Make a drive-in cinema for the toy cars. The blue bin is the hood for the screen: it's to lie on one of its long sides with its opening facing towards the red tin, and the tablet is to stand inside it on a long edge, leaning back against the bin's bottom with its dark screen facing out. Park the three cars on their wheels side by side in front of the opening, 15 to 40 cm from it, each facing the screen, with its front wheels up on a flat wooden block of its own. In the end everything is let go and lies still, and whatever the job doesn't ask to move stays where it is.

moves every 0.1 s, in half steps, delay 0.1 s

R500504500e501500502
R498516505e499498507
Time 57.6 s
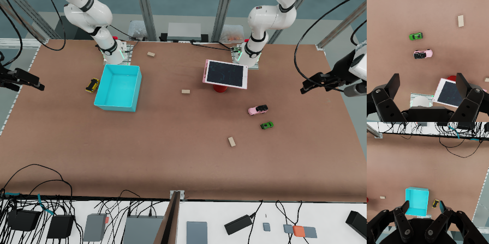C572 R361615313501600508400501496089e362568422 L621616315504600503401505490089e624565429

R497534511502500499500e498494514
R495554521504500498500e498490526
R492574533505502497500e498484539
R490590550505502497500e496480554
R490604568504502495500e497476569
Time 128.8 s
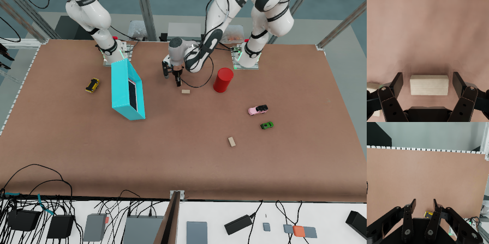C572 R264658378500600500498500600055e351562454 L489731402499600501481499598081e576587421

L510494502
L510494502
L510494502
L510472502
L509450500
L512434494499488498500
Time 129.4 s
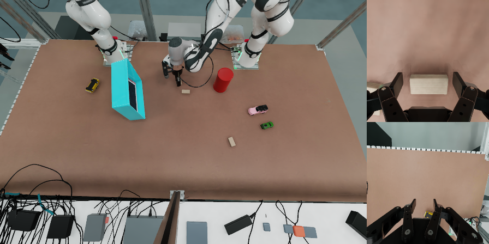C572 R264658378500600500498500600055e351562454 L489730403499600501481499598081e576586422

L518428486499476498500
L522442482500462500500
L525458483502454499500
L529476483504448500500
L531486482504446500500
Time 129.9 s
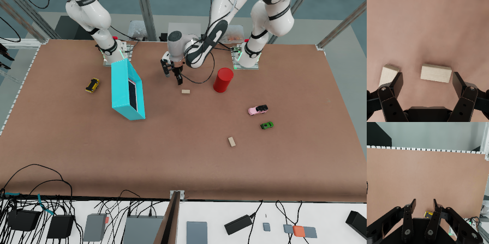C572 R264658378500600500498500600055e351562454 L490720398500600498464502593081e581581424

L528490481503446501500
L528490481503446501500
L527488482503446501500
L525486483503446501500
L525486483503446501500
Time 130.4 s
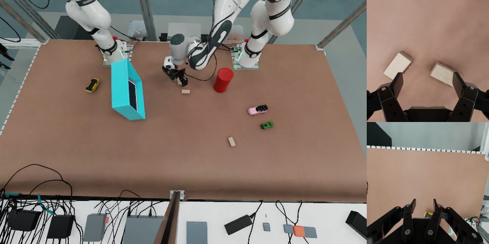C572 R264658378500600500498500600055e351562454 L494719392501600499435502576081e582580424

L523486484504446503500
L522486486502446504500
L522488486502446504500
L522488486502446504500
L520488485502446504500
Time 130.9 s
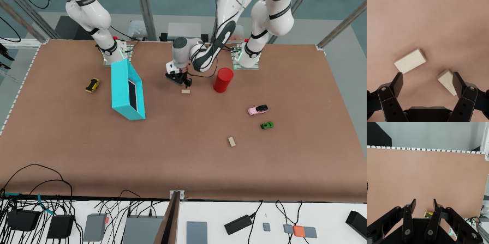C572 R264658378500600500498500600055e351562454 L498718387502600499413502549081e583579424

L519490484502446504500
L519492484502448504500
L519496484500448504500
L519498484501446506500
L512506494501460506500
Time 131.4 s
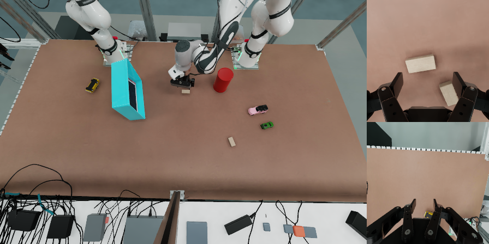C572 R264658378500600500498500600055e351562454 L501718381502600499402502518081e584579424

L506512499501476506500
L501516506501486506500
L497520508501492506500
L495522507501494506500
L494526505501494506500
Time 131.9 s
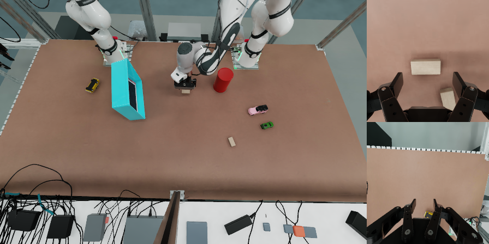C572 R264658378500600500498500600055e351562454 L504720380502600499400502505081e584579424

L490528503501494506500
L490526503501494506500
L489522501503494505500
L489518501503496505500
L489514501501496506500
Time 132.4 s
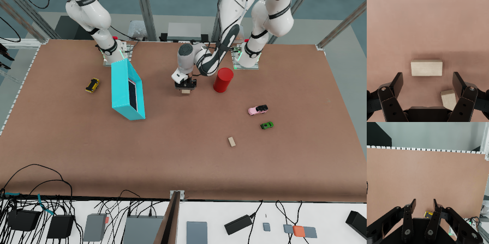C572 R264658378500600500498500600055e351562454 L504722380502600500400502503081e583580424

L487512500501498506500
L487512502
L492512502
L495510503
L498506501
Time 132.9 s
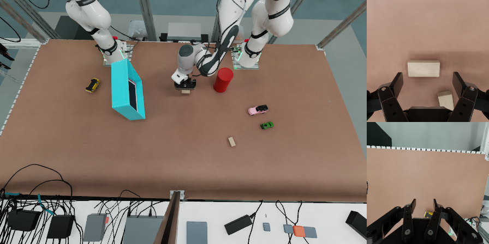C572 R264658378500600500498500600055e351562454 L503723381500600500400500501081e582580424

hold
hold
hold
hold
hold
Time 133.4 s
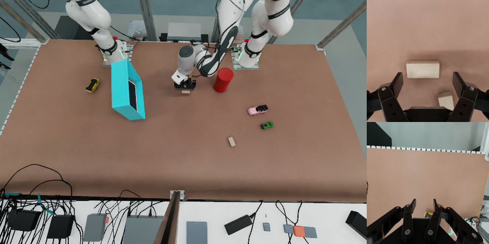C572 R264658378500600500498500600055e351562454 L503724381499600500400499502081e582581424

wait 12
L508508503499498498500
L513516504
L516522505
L513526504
L510528502
L506530499
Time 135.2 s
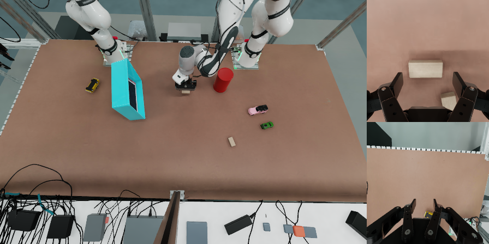C572 R264658378500600500498500600055e351562454 L504725382500600500400500502080e582581424

L503534496
L502536495
L499536494
L499532494
L497528495
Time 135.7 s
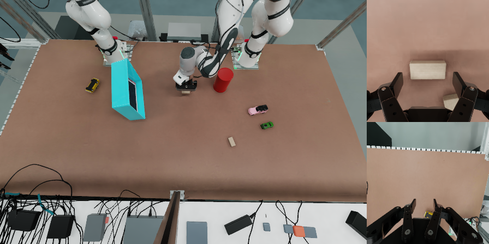C572 R264658378500600500498500600055e351562454 L505727382499600500400499502080e581581424

L497524495
L497520495
L497520495
L497520495
L497518495
L497514495
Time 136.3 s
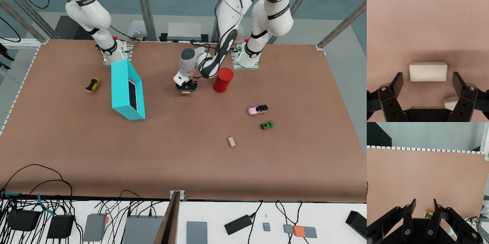C572 R264658378500600500498500600055e351562454 L505729382499600500400499502080e580582423

L495508496
L493502495
L493498495
L497496495
L501498497
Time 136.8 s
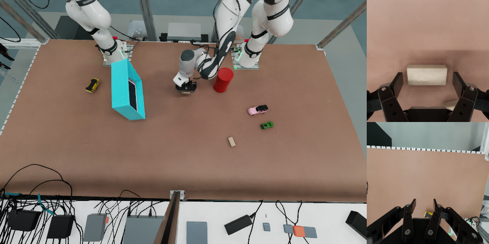C572 R264658378500600500498500600055e351562454 L504731382499600500400499501080e579583422

L504498498
L504500500
L505500502
L504500503
L504500503
L504500503
hold
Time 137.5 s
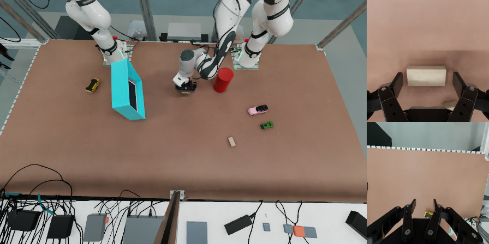C572 R264658378500600500498500600055e351562454 L504731381500600499400500502080e579583422

hold
hold
hold
L500498500502500499460
L500498500502500499460
L500498500502500499460
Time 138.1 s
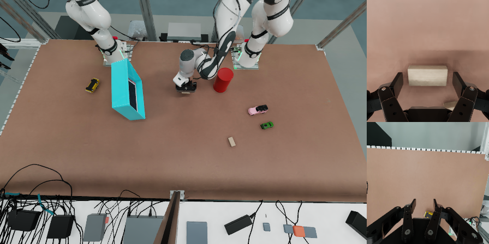C572 R264658378500600500498500600055e351562454 L505731381500600500400500502072e579583422

L497498499500500500460
L498500501500500500460
L498500501500500500460
L498500501500500500460
hold
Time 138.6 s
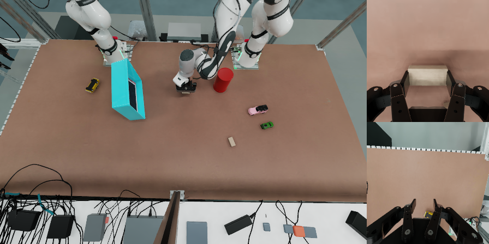C572 R264658378500600500498500600055e351562454 L505731381501600500400501502060e579583423

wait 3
L500478500
L500456500
L496440500500514500490
L494428501501526502490
L495436503501542502490
L497448499501550502490
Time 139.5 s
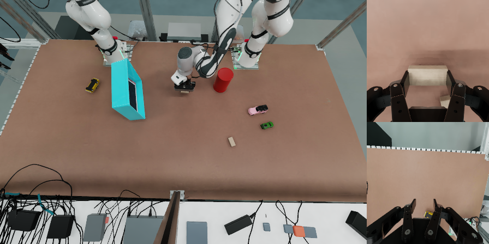C572 R264658378500600500498500600055e351562454 L502725381501600500400501508060e580582423

L499464498501554502490
L496476497500556500490
L495482498500556500490
L493484499501558502490
L490486498501558502490
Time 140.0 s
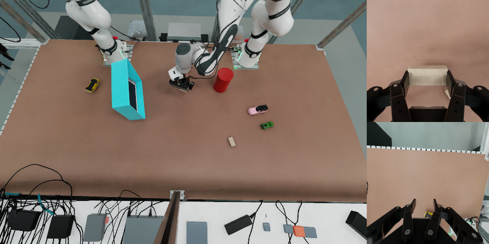C572 R264658378500600500498500600055e351562454 L501720380501600499408501539060e583580423

L489490497501558502490
L489492497503556501490
L487496496503556501490
L485500497503558501490
L484504495501558502490
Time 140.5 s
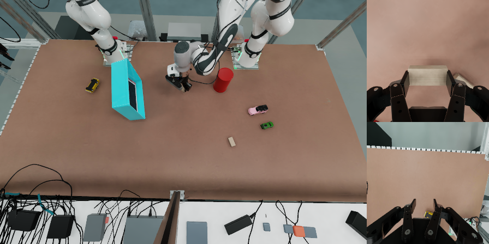C572 R264658378500600500498500600055e351562454 L499718380501600499427501568060e583580422

L482506496503558501490
L482508496503556501490
L480510497503556501490
L479512495503558501490
L480520497503558501490
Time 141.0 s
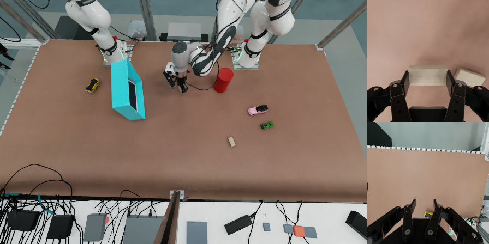C572 R264658378500600500498500600055e351562454 L496719380500600499454501589060e583582420

L480528497503556501490
L486536498503540501490
L488540499503526501490
L490538498501514502490
L490532498502510504490
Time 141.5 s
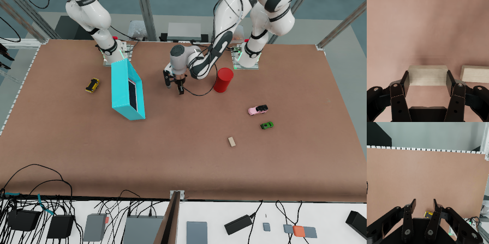C572 R264658378500600500498500600055e351562454 L495723379502600499477501597060e581585417

L488526499501508506490
L488524499501508506490
L489522497500506504490
L491522496500506504490
L491518496500506504490
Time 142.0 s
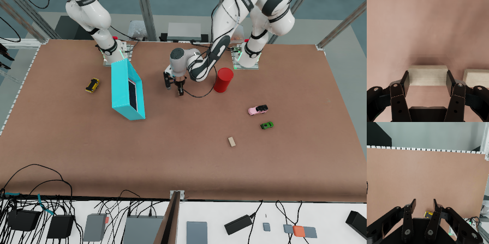C572 R264658378500600500498500600055e351562454 L494728380502600500479500598060e579588415

L491512496500506504490
L491508496500506504490
L491506496500506504490
L493504495500506504490
L493506495500506504490
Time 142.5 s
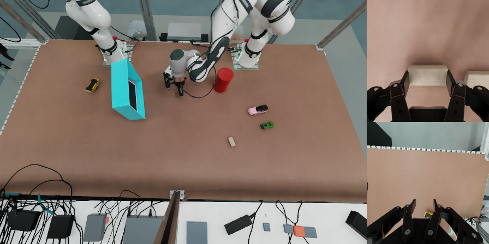C572 R264658378500600500498500600055e351562454 L494729380502600500479500598060e579588414

L494506496
L496504497
hold
hold
hold
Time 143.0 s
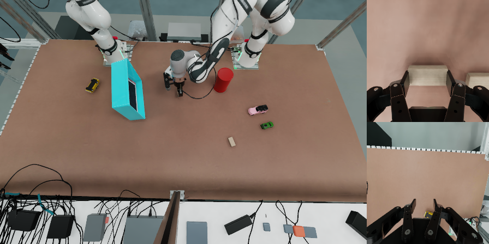C572 R264658378500600500498500600055e351562454 L493730379500600500482500598060e579589414

hold
hold
L501498502500498500521
L501498502500498500521
L501498502500498500521
L501498502500498500516
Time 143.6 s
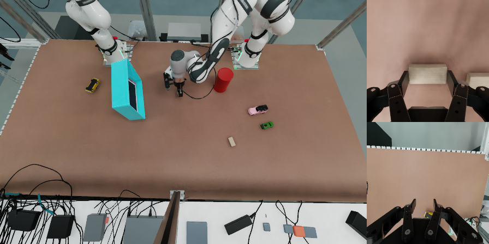C572 R264658378500600500498500600055e351562454 L493730379500600500482500598071e579589414

hold
hold
hold
hold
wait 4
L501476502
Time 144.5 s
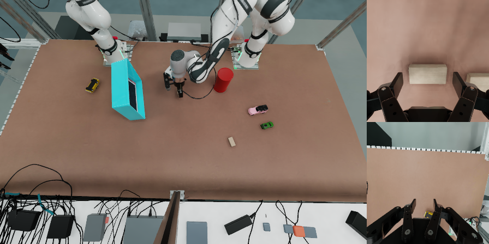C572 R264658378500600500498500600055e351562454 L493730379500600500481500598081e579589414

L501452502
L521420480
L544394464
L574382442501500497500
L595382431
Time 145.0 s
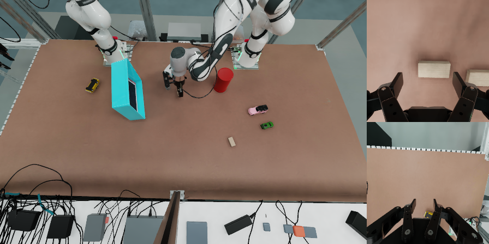C572 R264658378500600500498500600055e351562454 L494721374499600499479501598081e582585415

L607388429504500498500
L610396434
L609404437
L608408438505502497500
L598426445
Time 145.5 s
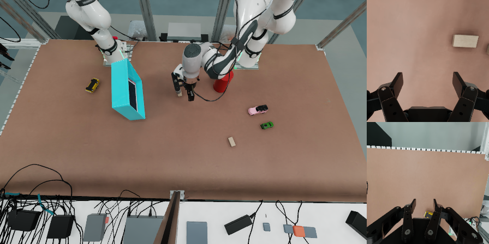C572 R264658378500600500498500600055e351562454 L510701356499600498477501597081e595576419

L587442451
L580456454504502498500
L558474473
L557486471
L561492466
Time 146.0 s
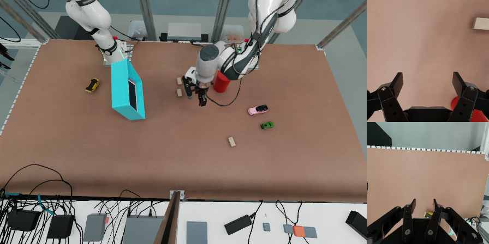C572 R264658378500600500498500600055e351562454 L524691344499600498475501597081e602572420

L571494454505502497500
L560494464
L559500461
L557508457
L559516449
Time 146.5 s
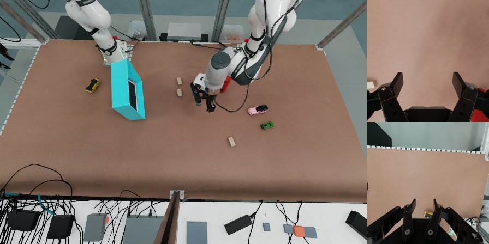C572 R264658378500600500498500600055e351562454 L535691335500600498473502596081e604572419

L546516458
L546526454504502500500
L543534449
L547542438
L535536446
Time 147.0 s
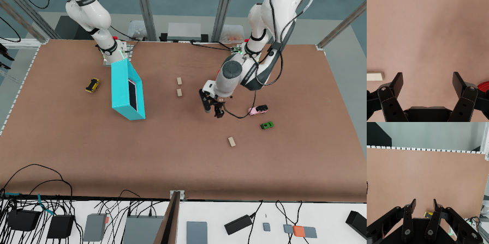C572 R264658378500600500498500600055e351562454 L546694327501600499472502596081e606573416

L537540441504504503500
L540542437
L546544431502502504500
L536536443
L538538442
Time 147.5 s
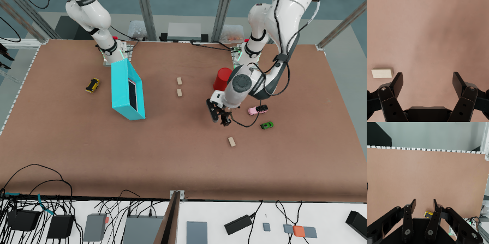C572 R264658378500600500498500600055e351562454 L556700317501600499471501596081e607576410

L539540440
L546542431503504501500
L536538443
L539540440
L541542436503504501500
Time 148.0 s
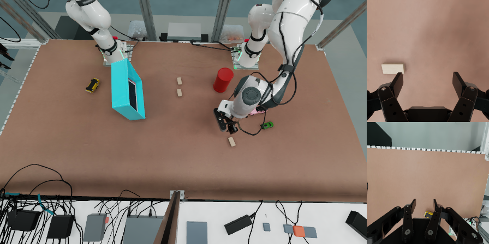C572 R264658378500600500498500600055e351562454 L565705308501600499470501595081e609580403

L549544430
L540538441
L543542440501504502500
L540542441
L538540442501504502500
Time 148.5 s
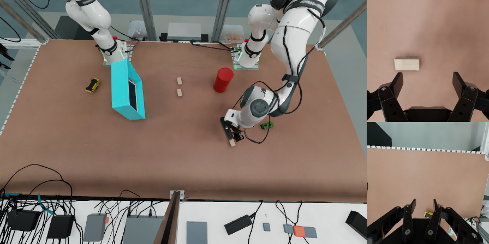C572 R264658378500600500498500600055e351562454 L574711299501600500469501595081e610586397

L535538446
L525534456
L515536468
L506536477
L502536483
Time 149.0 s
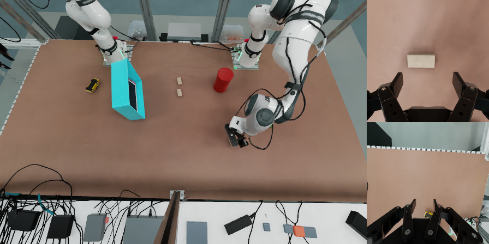C572 R264658378500600500498500600055e351562454 L580716292501600500468501595081e612591392

L502536486
L502534486
L504532487
L504530487
L504528487
